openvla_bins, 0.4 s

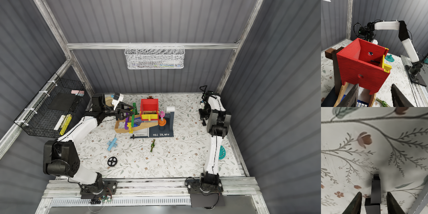R 341 93 1038, 1 66 75, 100 -5 4, 36. L -170 20 776, 98 -4 19, 18 57 -80, 46. Camera 894, -1 -63 -78

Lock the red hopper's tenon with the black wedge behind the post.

128 130 129 128 128 128 100 128 128 128 128 128 128 130
